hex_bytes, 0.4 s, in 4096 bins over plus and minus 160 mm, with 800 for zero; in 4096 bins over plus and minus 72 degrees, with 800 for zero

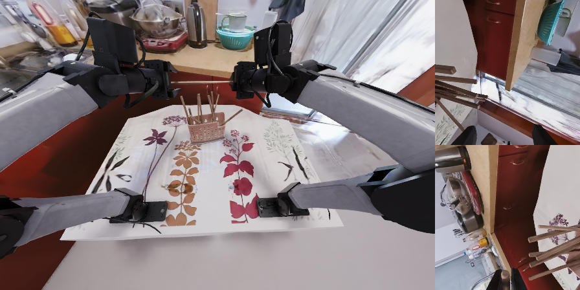R 61 233 449, -40 44 80, 4 88 -47, 9. L -140 225 432, 41 41 81, 0 -89 45, 52. Camera 563, 2 82 58, 100 -3 0

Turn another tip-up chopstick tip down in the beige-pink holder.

8007F57FA80880D7FDFFF7FC7F38068027FE7FD6FF
